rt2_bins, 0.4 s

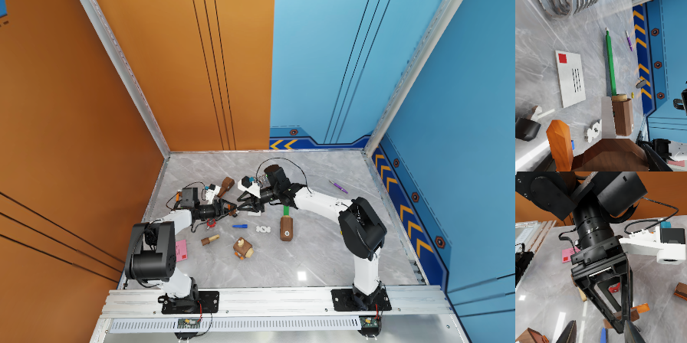R 307 128 170, -11 92 -36, 99 5 -15, 40. L 326 169 96, 30 -87 -39, -15 -44 88, 62. Camera -113 53 892, 63 0 -78, -1 -100 -2

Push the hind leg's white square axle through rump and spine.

0 109 101 149 80 166 36 73 129 128 142 122 139 108 198
